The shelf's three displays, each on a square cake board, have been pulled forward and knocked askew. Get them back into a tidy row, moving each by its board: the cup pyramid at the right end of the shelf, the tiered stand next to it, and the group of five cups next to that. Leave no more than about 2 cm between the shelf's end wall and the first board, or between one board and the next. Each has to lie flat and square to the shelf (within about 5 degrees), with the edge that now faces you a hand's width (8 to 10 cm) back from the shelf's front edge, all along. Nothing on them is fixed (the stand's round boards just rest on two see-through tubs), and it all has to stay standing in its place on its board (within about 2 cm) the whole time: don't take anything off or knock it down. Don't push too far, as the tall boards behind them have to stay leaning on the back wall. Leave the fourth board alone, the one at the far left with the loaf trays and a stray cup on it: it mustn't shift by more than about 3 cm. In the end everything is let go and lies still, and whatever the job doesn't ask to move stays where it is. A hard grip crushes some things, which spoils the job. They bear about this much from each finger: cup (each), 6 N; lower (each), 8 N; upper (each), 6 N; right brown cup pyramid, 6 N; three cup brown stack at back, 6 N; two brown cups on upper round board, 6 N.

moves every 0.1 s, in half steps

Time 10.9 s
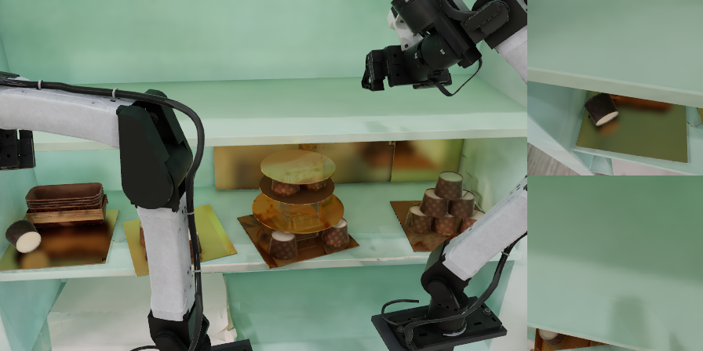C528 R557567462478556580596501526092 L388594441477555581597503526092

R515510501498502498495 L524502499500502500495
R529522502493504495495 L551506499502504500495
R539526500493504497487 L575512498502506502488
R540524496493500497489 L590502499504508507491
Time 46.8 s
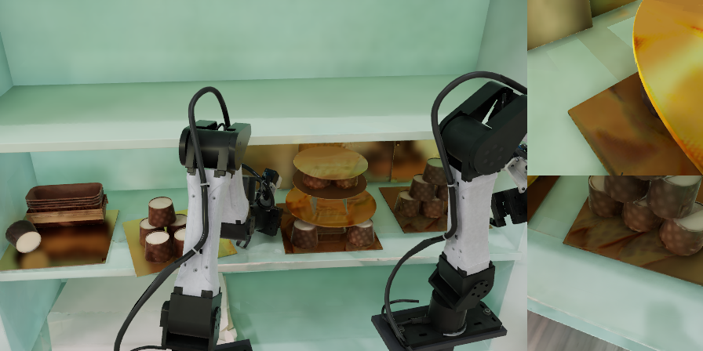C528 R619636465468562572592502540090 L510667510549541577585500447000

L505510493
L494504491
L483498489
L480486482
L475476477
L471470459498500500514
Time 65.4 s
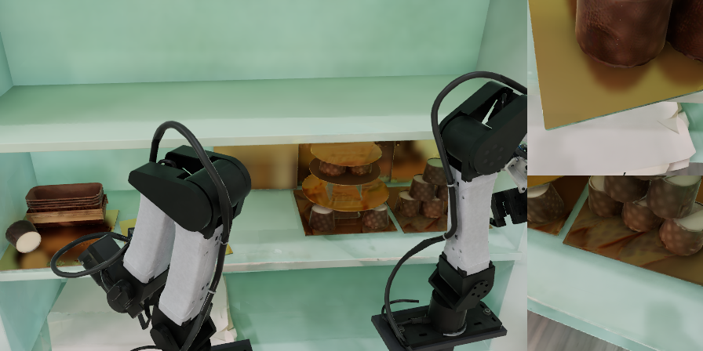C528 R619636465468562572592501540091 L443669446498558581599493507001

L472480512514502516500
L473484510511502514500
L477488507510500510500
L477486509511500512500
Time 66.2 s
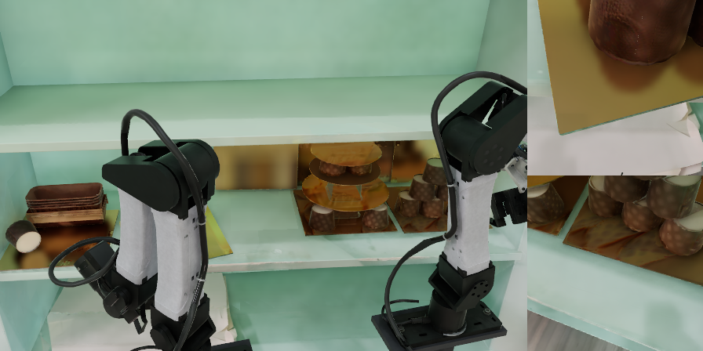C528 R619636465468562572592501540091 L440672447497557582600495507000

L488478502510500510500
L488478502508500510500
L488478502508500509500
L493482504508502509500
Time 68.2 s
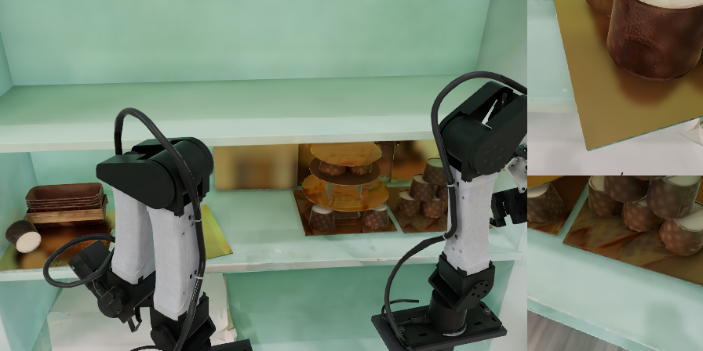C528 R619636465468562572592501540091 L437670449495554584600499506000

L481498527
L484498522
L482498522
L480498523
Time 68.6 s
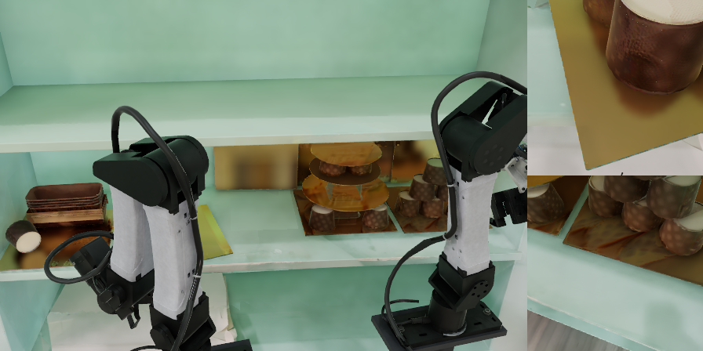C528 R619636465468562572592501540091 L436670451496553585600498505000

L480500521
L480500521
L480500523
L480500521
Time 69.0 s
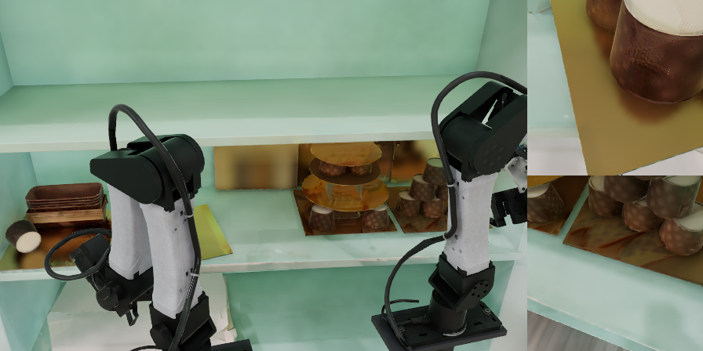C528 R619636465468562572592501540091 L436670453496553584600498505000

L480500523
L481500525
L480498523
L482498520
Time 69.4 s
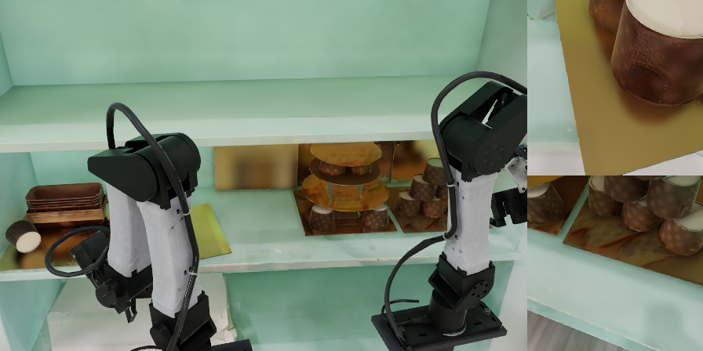C528 R619636465468562572592501540091 L435670454496553584600498505000

L481500518
L482500520
L482502520
L484500520
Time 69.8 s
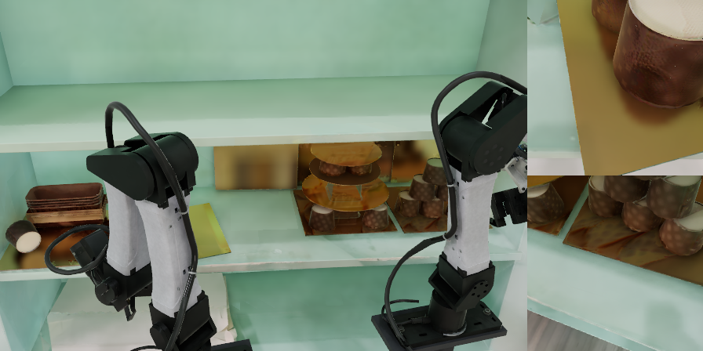C528 R619636465468562572592501540091 L434670456496554584600498505000

L484500520
L484500520
L484500522
L484500522
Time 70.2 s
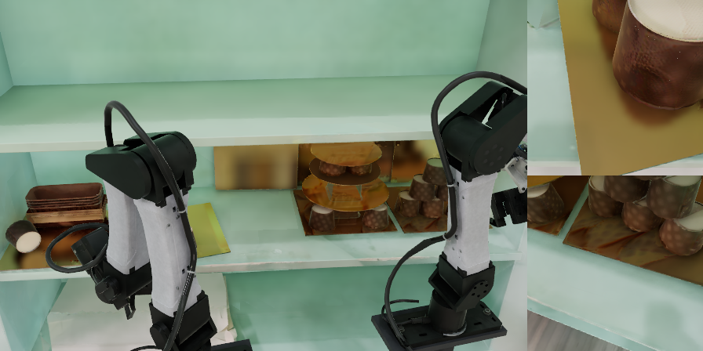C528 R619636465468562572592501540091 L434670457496554584600498505000

L486500521
L484498522
L486500521
L485500517
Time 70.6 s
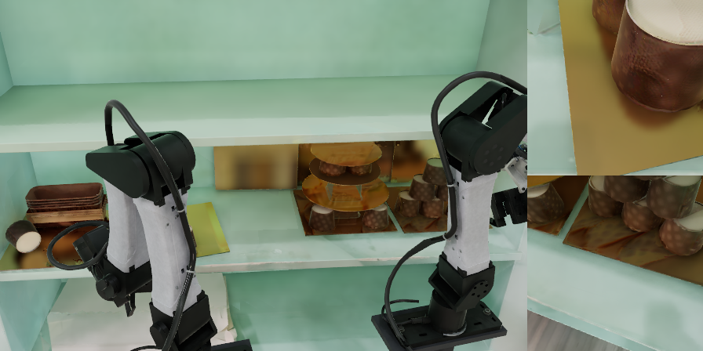C528 R619636465468562572592501540091 L434670458496554584600498505000

L485500515
L484500514
L486500513
L486500513
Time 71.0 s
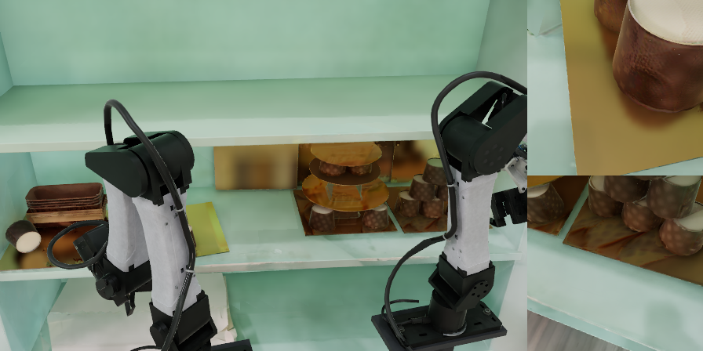C528 R619636465468562572592501540091 L434670459496554584600498506000

L488500511
L500500500500500500500
hold
L500498498
hold
L494498499
L485498499
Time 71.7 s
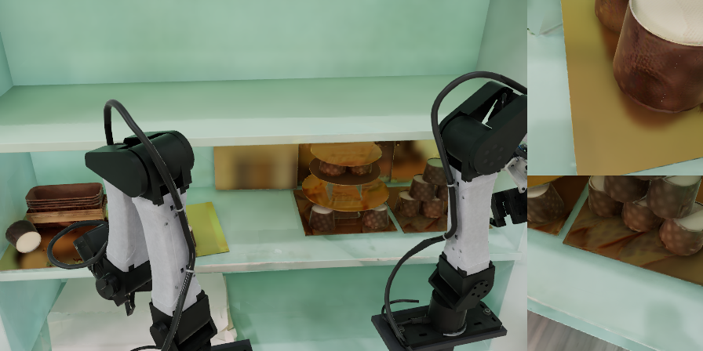C528 R619636465468562572592501540091 L433670459496554584600497506000

L482498500
L476498501
L477498499
L479498498
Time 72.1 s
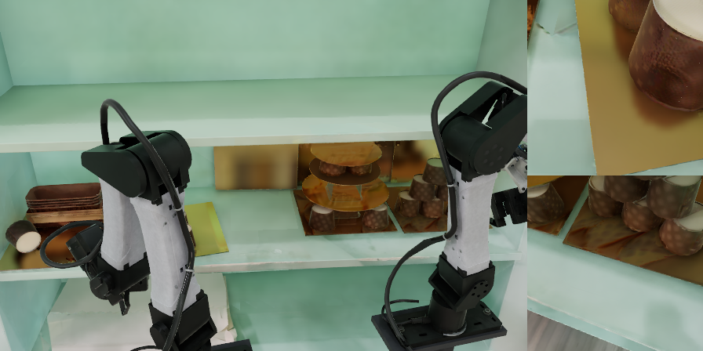C528 R619636465468562572592501540091 L430670459496554584600497507000

L481486488504508501500
L483474479506514501500
L484450481513530505500
L482422492525542513500
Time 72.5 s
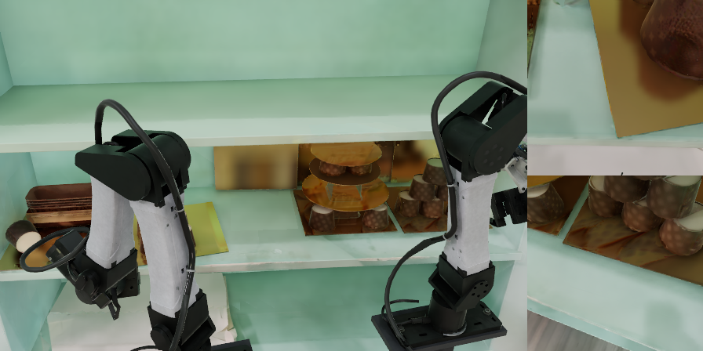C528 R619636465468562572592501540091 L428670454504557582599489503000

L480418502531544520500
L485424507531542522500
L495446507525530519500
L495462507520520518500
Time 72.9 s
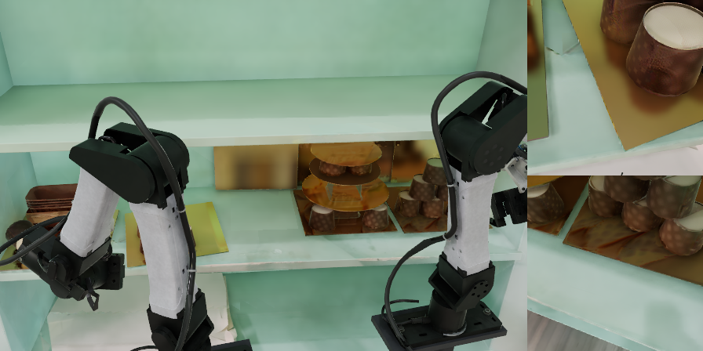C528 R619636465468562572592501540091 L426662454515550586599495486000

L501478504515512511500
L500484502509506506500
L498486502509504502500
L498486502506502501500
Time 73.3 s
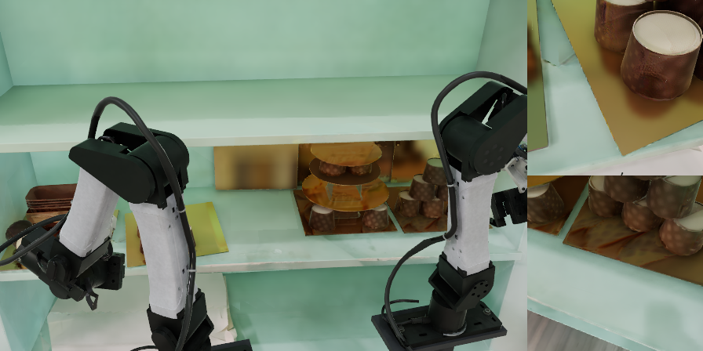C528 R619636465468562572592501540091 L426660454516547587598498483000

L498488502
L498492500
L498494500
L498496500
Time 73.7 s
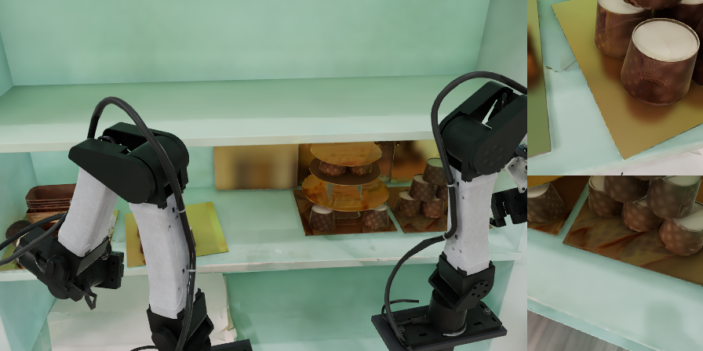C528 R619636465468562572592501540091 L426659454517546587598498482000

hold
hold
L495500515
L490502529
L483508553
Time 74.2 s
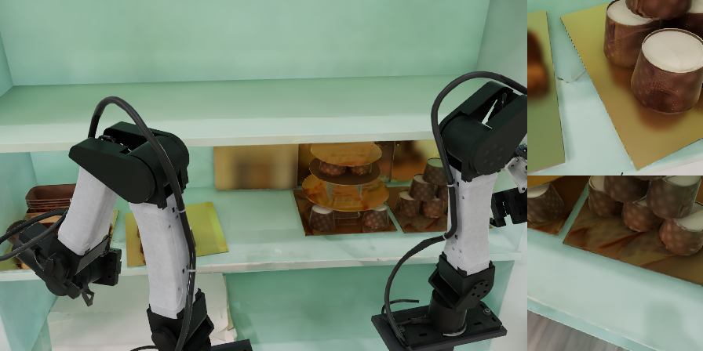C528 R619636465468562572592501540091 L424657457515544589598503482000

L482520571496498493500
L492530549493496487500
L488534550491494486500
L482532561492494490500
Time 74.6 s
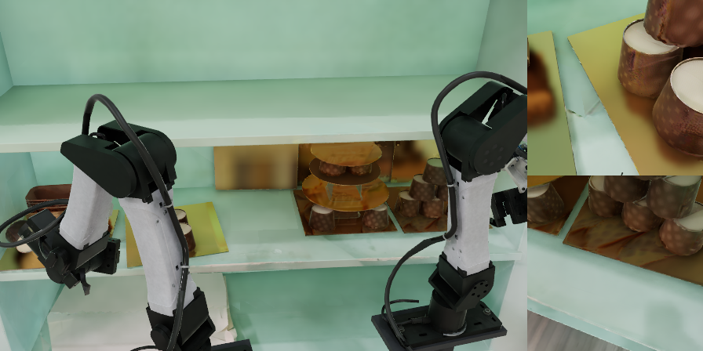C528 R619636465468562572592501540091 L421658467517542589598504480000

L486528550490494492500
L488532550490492490500
L485534552492492491500
L487534552492494491500
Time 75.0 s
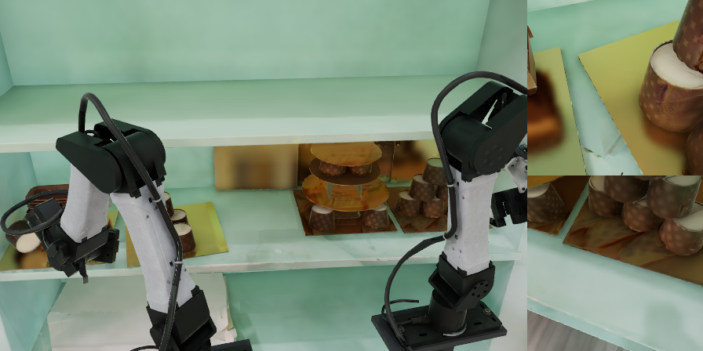C528 R619636465468562572592501540091 L418659476517541589598503480000

L491536543490492490500
L492534539491492494500
L493534536491494494500
L496538529491494494500
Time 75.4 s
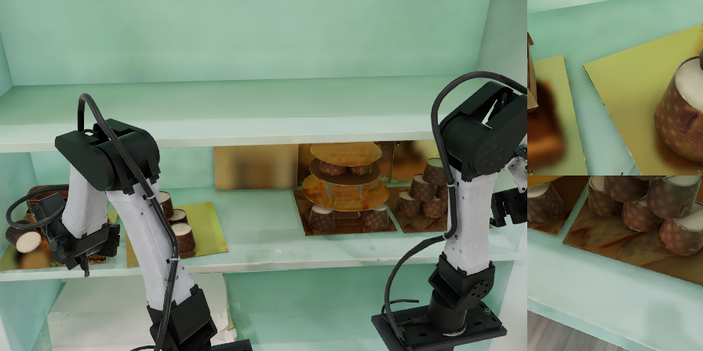C528 R619636465468562572592501540091 L417661482517542589598501480000

L499538523493494495500
L501536516493494495500
L502534510493494495500
L501532506493496495500
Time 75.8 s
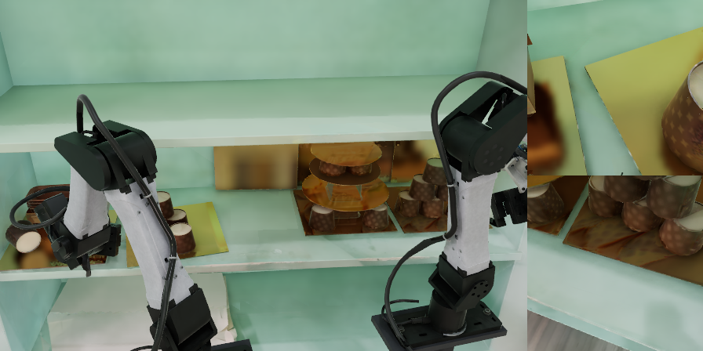C528 R619636465468562572592501540091 L417662485517542589598501481000

L501534504493496497500
L501536504493496497500
L503536503493496497500
L504538501491496496500
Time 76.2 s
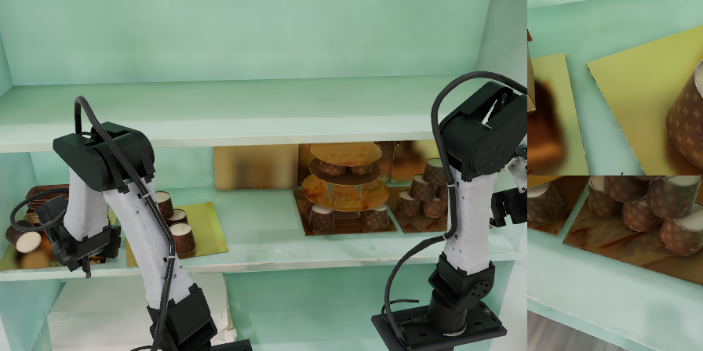C528 R619636465468562572592501540091 L417664485517542589598501481000

L504536501491496496500
L504536501493496497500
L504534501493496497500
L504532501491496496500
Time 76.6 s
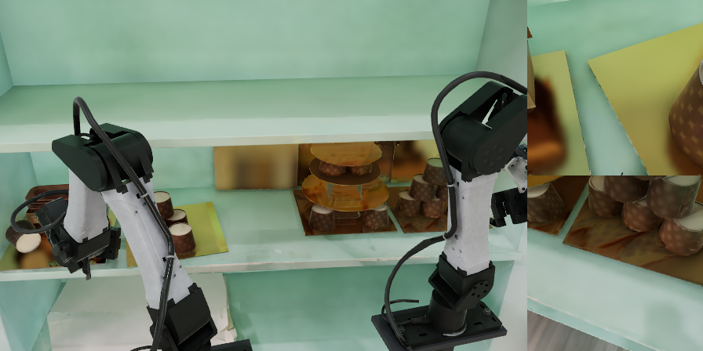C528 R619636465468562572592501540091 L416665485517541589598501481000

L506530501491496496500
L506530501491496496500
L506530501493496495500
L504524499493496497500
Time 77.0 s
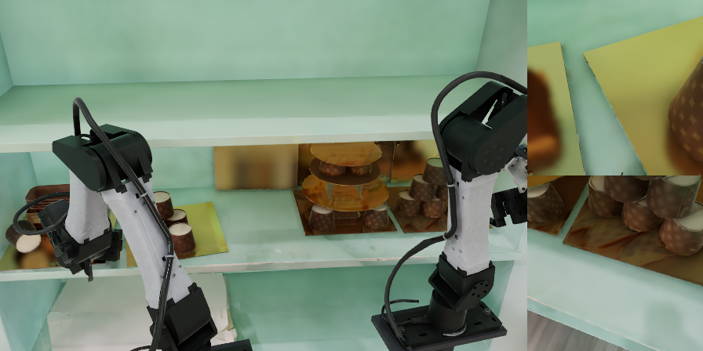C528 R619636465468562572592501540091 L417667485517543589598500482000

L502514498
L502508498
L502508498
L502508498
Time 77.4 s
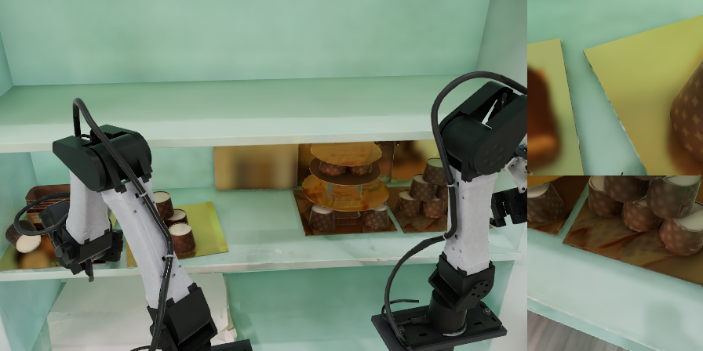C528 R619636465468562572592501540091 L417667485516543589598500482000

L501508496
L501508496
L501508496
L501508496
L501506496
L501508496
L501506496
L501506496
L502506498
L502506498
L502506498
L502506498
L505506497
L508506498498502498500
L514506499
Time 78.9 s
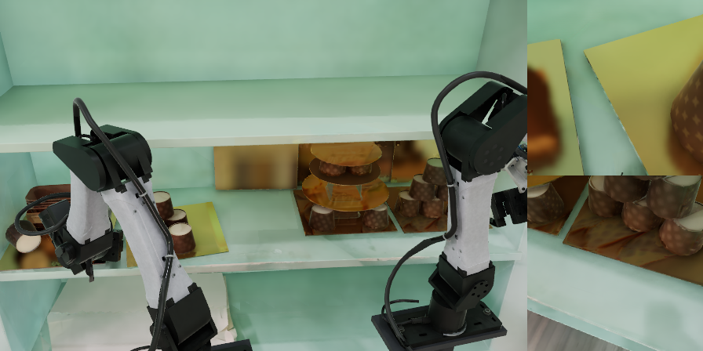C528 R619636465468562572592501540091 L417667486516544589598500482000

L518506500500506498500
L525506503500506498500
L531508504497508497500
L527508502497508497500
L525504501500506498500
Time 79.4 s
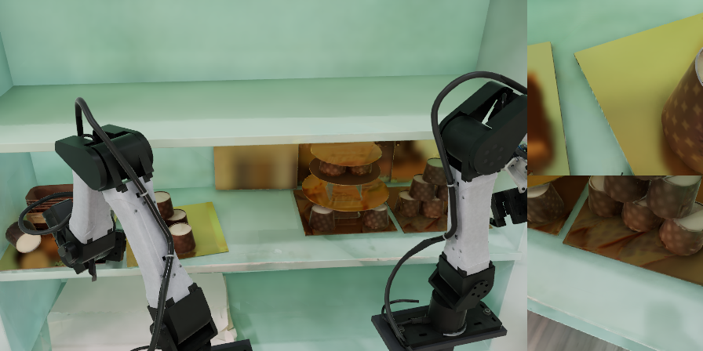C528 R619636465468562572592501540091 L419668486517544588598500481000

L529504502500508498500
L529506500497508497500
L533506503497508497500
L536504505499510496500
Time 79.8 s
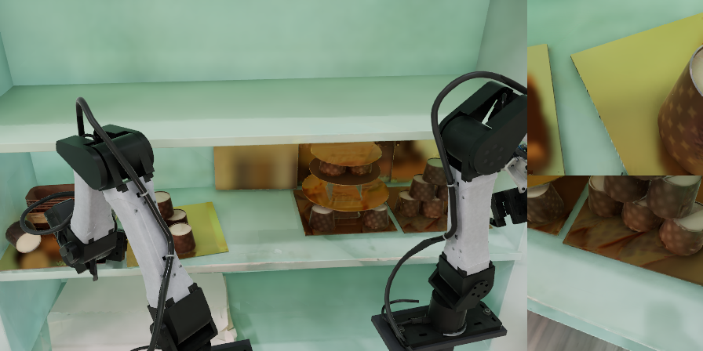C528 R619636465468562572592501540091 L420668487517543588598501480000

L540504504499510496500
L540504504499510496500
L541504501497510495500
L544504503497510495500
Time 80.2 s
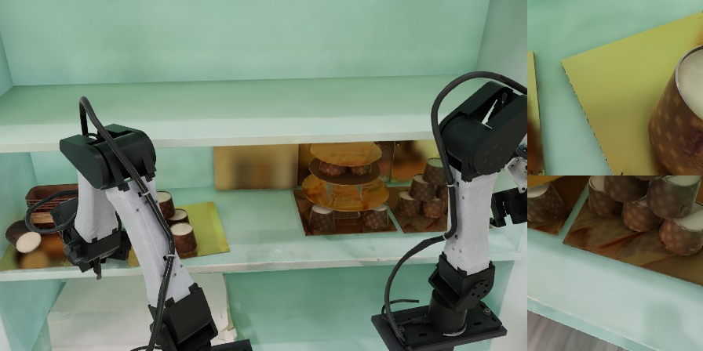C528 R619636465468562572592501540091 L422668488519543588598502478000

L544504503497510495500
L543504501497510495500
L543504501499510494500
L543504501499510494500
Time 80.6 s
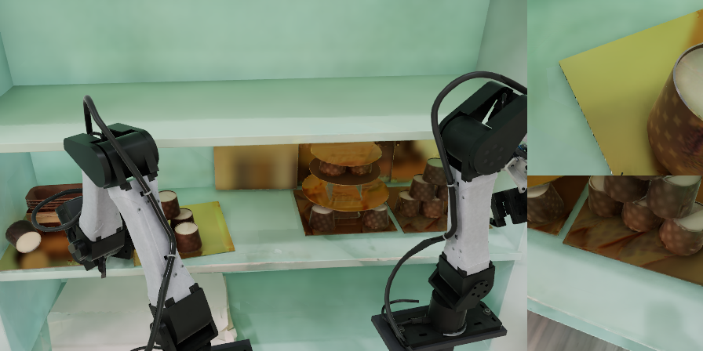C528 R619636465468562572592501540091 L425668489520543588597503476000

L543504501497510495500
L543504501496510493500
L543504501496510493500
L543504501498510492500
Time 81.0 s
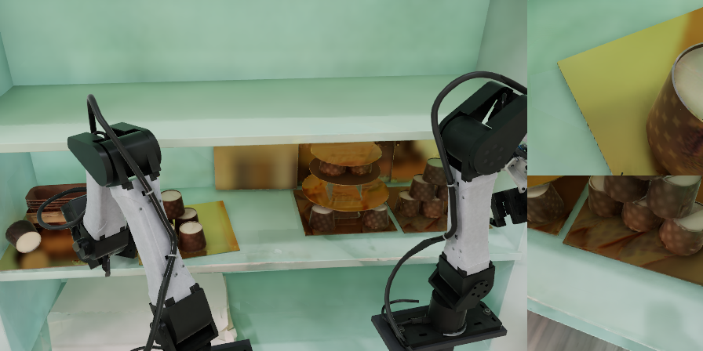C528 R619636465468562572592501540091 L427668490522544587597503474000

L545504501499510494500
L545504501497510495500
L545506501496510493500
L543504501496510493500
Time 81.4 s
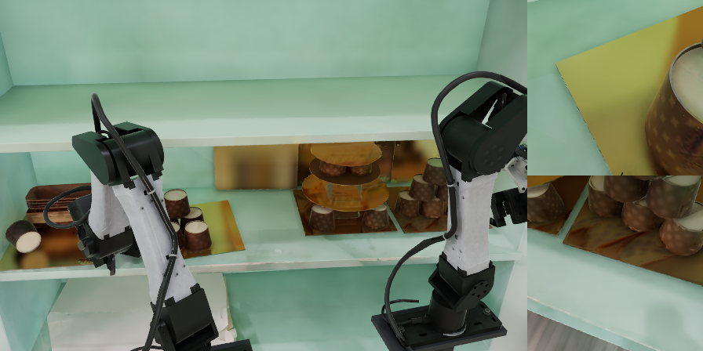C528 R619636465468562572592501540091 L431668491524543587596503472000

L543504499496510493500
L543504499497510495500
L545504499497510495500
L543504499497510495500
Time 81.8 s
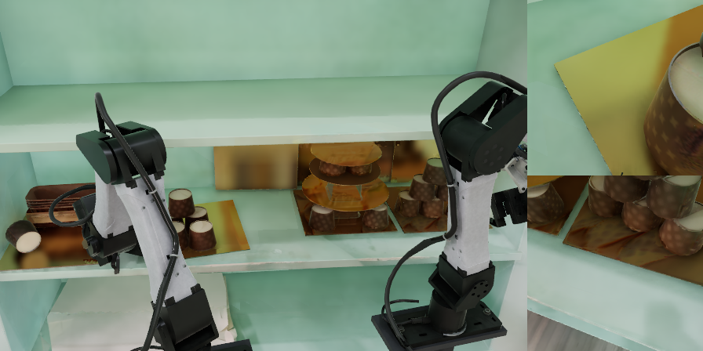C528 R619636465468562572592501540091 L433668491526544586595503470000

L543504499496510493500
L543504499496510493500
L543504499496510493500
L543504499497512495500
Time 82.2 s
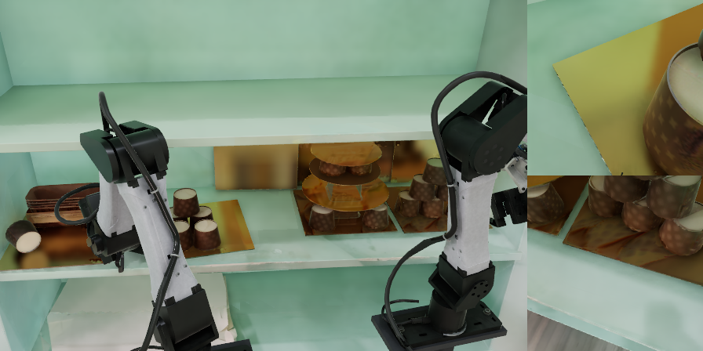C528 R619636465468562572592501540091 L436668492527544586595503468000

L543504499497510495500
L545504499497510495500
L545504499497510495500
L543504499496510493500
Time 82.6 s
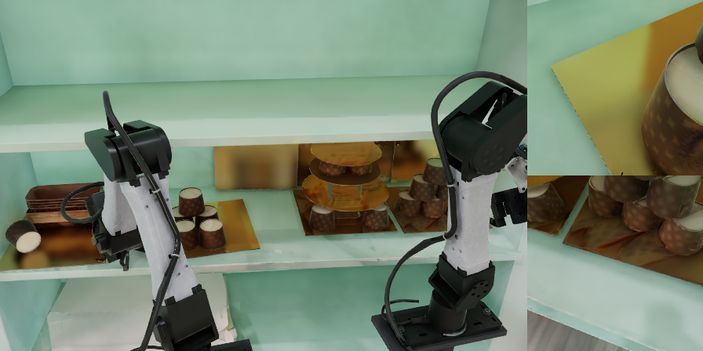C528 R619636465468562572592501540091 L439668493529544585594503466000

L541504500496510493500
L543504499496510493500
L543504499497512495500
L542506497497510495500
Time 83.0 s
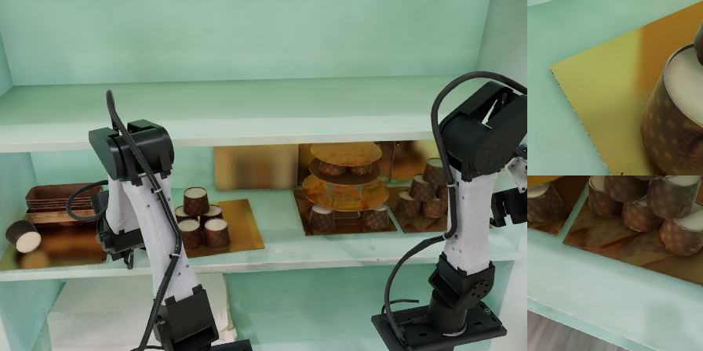C528 R619636465468562572592501540091 L442668494531544584593503464000

L540504498497510495500
L543506499497510495500
L541506500496510493500
L541506500496510493500
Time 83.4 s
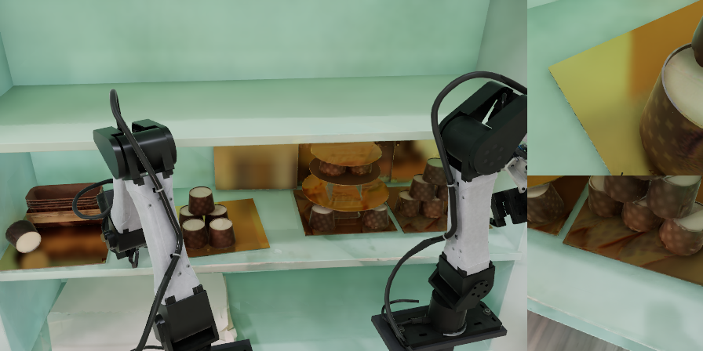C528 R619636465468562572592501540091 L445668495533544584593503462000

L538504498497510495500
L540506498497512495500
L540506498497512495500
L542504497497512495500
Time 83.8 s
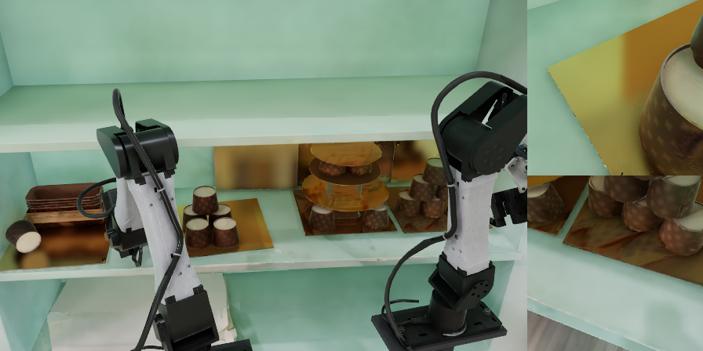C528 R619636465468562572592501540091 L448668496534544583592503461000

L540504498496510493500
L536504496496510493500
L530506496496508493500
L527506494497508495500
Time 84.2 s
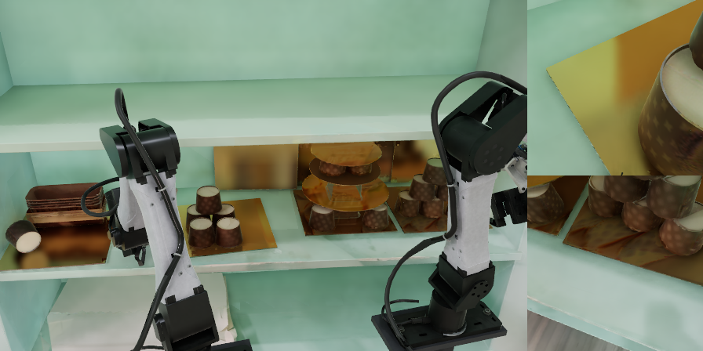C528 R619636465468562572592501540091 L449668497535544583591503460000

L527506494497508495500
L525506493497508495500
L523506493497508495500
L525506493497508495500
L523506493497508495500
L523506493496508493500
L526506497496508493500
L527504502497506495500
L528506506499506494500
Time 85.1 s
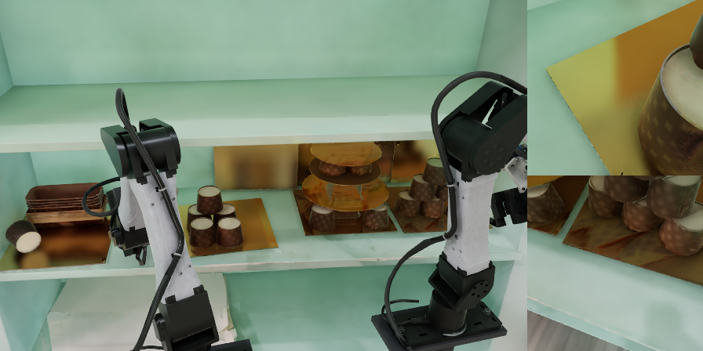C528 R619636465468562572592501540091 L450668497536544582591502459000

L527506513499506494500
L523508511496506493500
L519506514497504495500
L518504519499504494500
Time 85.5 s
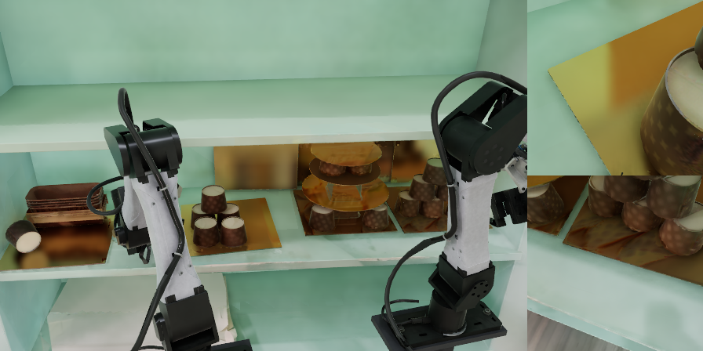C528 R619636465468562572592501540091 L452668498537544582591501459000

L516504519
L517506521
L515506521
L513506522
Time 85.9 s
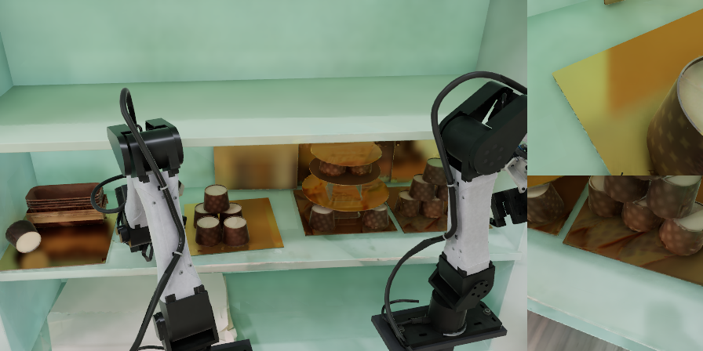C528 R619636465468562572592501540091 L453668501537543582591500458000

L513506522498502498500
L513506522
L511508522
L511506522498500498500
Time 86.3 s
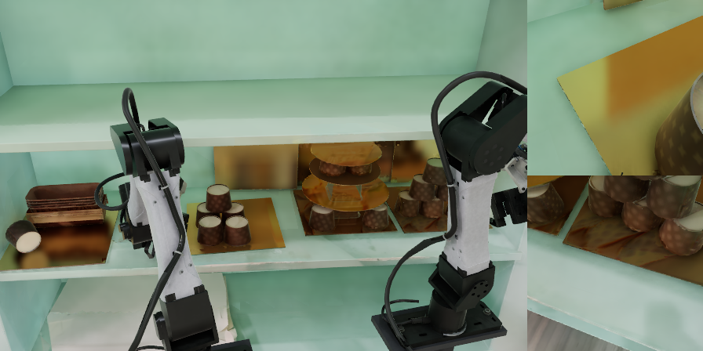C528 R619636465468562572592501540091 L454668503537543582591500458000

L511508522
L508508521
L508508521
L508508519
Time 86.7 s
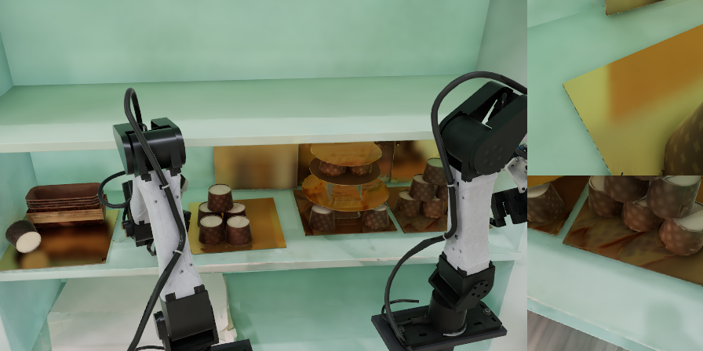C528 R619636465468562572592501540091 L455668506537543582591500459000

L507508515
L506508511
L506508509
L506508507
L506508507
L506508507
L506508507
L506508507
L496506499
L484506491
L481500488
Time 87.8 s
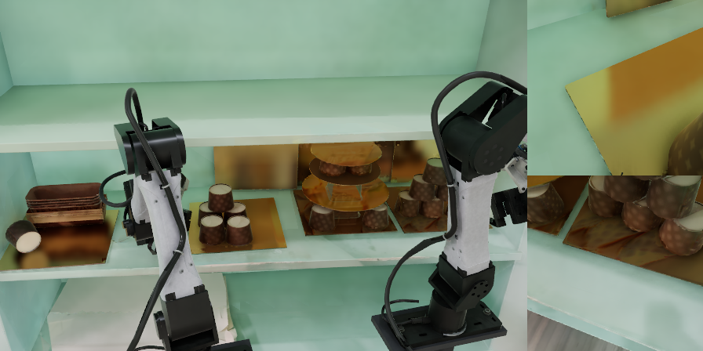C528 R619636465468562572592501540091 L455668506537543582591500459000

L483494485
L481484479
L479474476
L476466464502500500514
